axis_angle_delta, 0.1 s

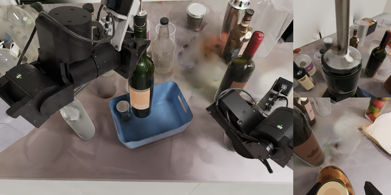R 256 -268 198, 63 -51 -59, -61 -79 4, 60. L 352 32 365, 73 -61 -31, -64 -77 0, 28. Camera 3 0 701, 52 4 -85, 1 -100 -4

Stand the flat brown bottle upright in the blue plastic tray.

right position: 1.0 0.6 0.6; rotation: 0.52 -0.56 0.64 3.4; gripper: 5.0
left position: -0.8 0.6 0.2; rotation: -0.55 -0.83 -0.07 8.4; gripper: 0.0
